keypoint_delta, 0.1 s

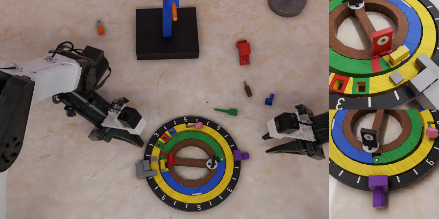R 221 773 248, -77 63 -8, -11 -1 99, 28. L -58 811 264, 72 54 -43, -50 -2 -86, 0. Camera 845, 0 92 39, 100 0 0

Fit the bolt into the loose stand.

R500498497503502494501502503 L499487504505493500505492500
